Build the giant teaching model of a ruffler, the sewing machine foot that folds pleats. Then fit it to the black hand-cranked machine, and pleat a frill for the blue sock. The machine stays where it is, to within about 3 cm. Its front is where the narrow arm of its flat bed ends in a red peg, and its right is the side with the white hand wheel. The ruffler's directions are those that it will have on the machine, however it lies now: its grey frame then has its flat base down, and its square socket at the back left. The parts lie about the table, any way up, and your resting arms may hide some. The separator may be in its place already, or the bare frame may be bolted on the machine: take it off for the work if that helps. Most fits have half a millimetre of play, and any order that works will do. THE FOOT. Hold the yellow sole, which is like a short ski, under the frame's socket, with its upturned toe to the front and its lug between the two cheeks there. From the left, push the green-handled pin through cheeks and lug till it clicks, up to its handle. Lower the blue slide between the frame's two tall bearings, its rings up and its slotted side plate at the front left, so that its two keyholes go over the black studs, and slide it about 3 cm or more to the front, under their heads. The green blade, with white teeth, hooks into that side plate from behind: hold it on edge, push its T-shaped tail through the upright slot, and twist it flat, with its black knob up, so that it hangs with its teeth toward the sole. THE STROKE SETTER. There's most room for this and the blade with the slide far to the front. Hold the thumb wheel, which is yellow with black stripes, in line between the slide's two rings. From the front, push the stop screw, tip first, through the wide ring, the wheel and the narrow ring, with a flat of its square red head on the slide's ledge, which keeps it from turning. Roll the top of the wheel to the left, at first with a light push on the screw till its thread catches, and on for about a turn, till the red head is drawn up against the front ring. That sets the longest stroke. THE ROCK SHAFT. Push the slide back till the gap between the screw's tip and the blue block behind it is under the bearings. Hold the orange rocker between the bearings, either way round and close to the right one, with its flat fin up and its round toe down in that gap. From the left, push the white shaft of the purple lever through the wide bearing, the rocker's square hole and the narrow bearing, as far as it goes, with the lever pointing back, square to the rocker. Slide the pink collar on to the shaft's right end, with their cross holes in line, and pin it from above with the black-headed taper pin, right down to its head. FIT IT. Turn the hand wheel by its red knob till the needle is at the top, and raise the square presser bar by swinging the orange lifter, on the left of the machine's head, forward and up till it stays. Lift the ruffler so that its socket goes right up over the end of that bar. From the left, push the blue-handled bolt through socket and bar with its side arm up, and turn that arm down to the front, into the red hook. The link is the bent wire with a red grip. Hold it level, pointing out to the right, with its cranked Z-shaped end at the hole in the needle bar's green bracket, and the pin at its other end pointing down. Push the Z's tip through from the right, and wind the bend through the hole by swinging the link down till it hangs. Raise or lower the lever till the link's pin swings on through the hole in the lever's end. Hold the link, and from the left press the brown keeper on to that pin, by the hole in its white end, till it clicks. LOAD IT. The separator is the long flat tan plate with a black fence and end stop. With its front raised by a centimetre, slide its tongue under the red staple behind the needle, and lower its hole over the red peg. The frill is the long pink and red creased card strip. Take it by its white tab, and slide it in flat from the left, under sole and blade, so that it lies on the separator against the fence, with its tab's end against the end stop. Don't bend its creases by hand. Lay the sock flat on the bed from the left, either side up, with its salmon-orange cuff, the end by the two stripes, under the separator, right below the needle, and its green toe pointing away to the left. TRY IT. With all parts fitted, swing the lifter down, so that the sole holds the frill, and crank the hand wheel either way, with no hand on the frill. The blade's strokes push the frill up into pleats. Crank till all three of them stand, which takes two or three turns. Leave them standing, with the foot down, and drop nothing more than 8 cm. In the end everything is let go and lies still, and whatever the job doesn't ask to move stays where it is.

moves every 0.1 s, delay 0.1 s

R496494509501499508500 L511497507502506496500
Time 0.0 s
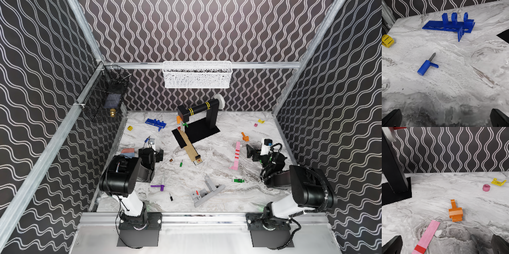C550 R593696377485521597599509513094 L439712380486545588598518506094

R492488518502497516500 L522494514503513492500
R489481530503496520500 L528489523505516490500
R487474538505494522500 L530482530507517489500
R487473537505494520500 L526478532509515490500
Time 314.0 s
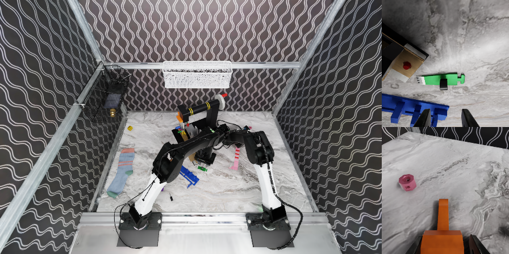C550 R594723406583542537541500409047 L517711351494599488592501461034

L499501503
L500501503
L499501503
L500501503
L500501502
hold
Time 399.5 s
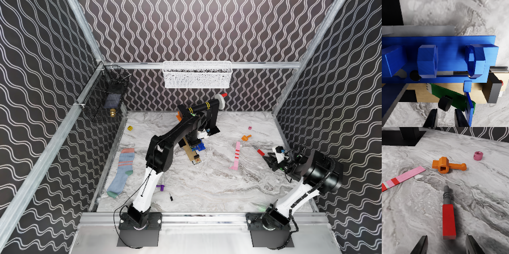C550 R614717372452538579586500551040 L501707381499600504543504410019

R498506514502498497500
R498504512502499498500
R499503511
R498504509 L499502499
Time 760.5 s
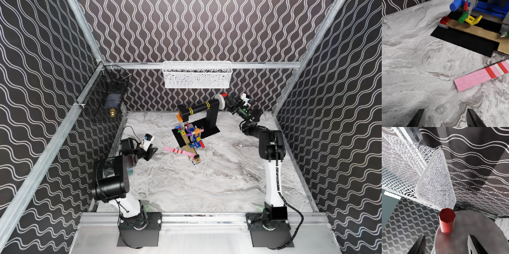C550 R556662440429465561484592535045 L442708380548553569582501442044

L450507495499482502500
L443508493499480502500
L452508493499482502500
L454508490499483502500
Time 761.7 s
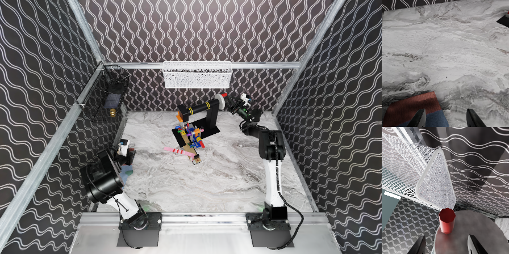C550 R556662440429465561484592535045 L409710375522551583597501474044

L471506485498487501500
L474508485497488501500
L476508485497488501500
L478509486496489501500
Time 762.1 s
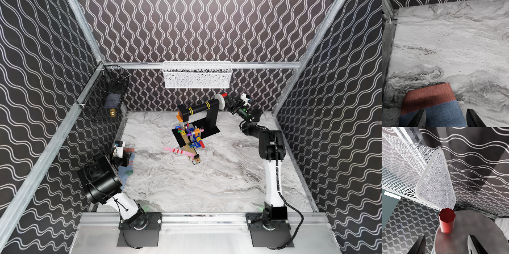C550 R556662440429465561484592535045 L403710373517550585598501480044

L479508486496489501500
L479508486496489501500
L478509485496489501500
L481509486496490501500
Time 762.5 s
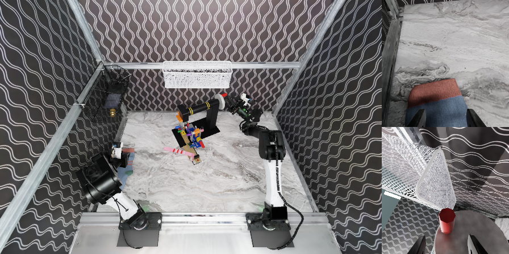C550 R556662440429465561484592535045 L401711372515550585599500483044

L483508487496491501500
L486508489496492501500
L487507489496492501500
L487507489496492501500
L487507489496492501500
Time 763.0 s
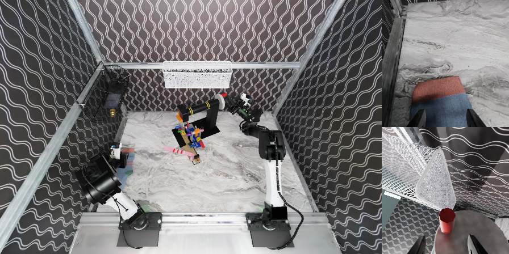C550 R556662440429465561484592535045 L400711371513551585599500485044

L489506491497492501500
L491504494497494501500
L494501497499496502500
L495498500500497502500
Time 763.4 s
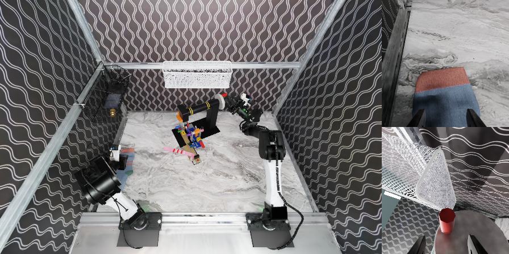C550 R556662440429465561484592535045 L398714368509553584599499490044

L497497500
L498496501
L499495502
L500496502
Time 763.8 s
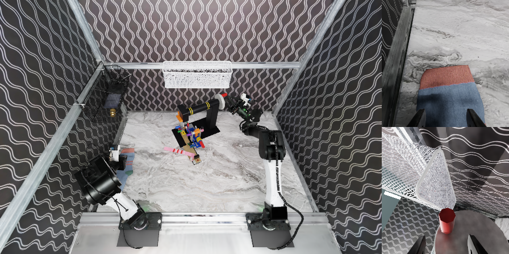C550 R556662440429465561484592535045 L397714368507554584600500492044

L500498501
hold
hold
hold
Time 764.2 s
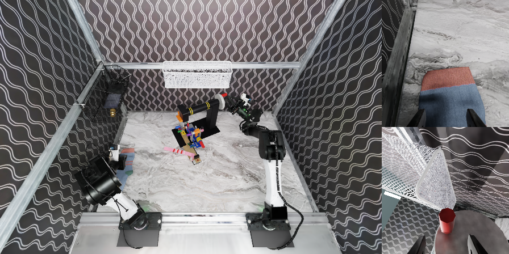C550 R556662440429465561484592535044 L396713368506554584600501492044

hold
L511499498499500498500
L522498495498498497500
L534496491497498497500
L541495490496499497500
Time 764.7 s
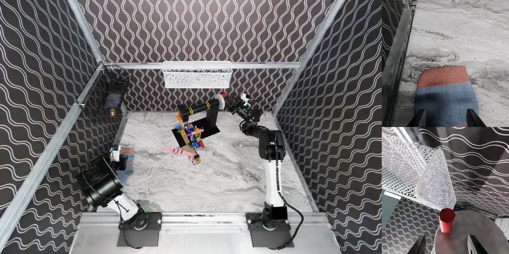C550 R556662440429465561484592535044 L400712367506554584600500493044

L541496489496499496500
L527501491495498496500
L528506489493497495500
L532507487492497496500
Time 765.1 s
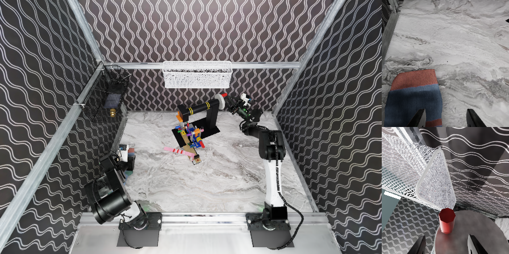C550 R556662440429465561484592535044 L411708365508553584600500491044

L541506484492498496500
L542503484493497496478
L539503485493496497478
L535505485492495497488
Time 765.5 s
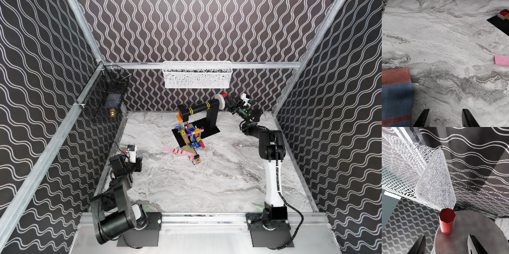C550 R556662440429465561484592535044 L426706362510555583599498489029

L533504488494494498500
L533503490495493498500
L532503493497493499500
L531502496498494498500
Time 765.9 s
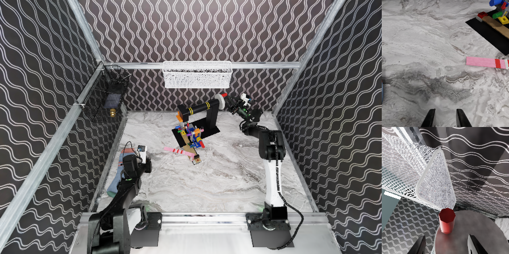C550 R556662440429465561484592535044 L440703359513555583599497487023

L529502499499494498500
L531500501500495498500
L521499502501494499500
L522499505502495499500
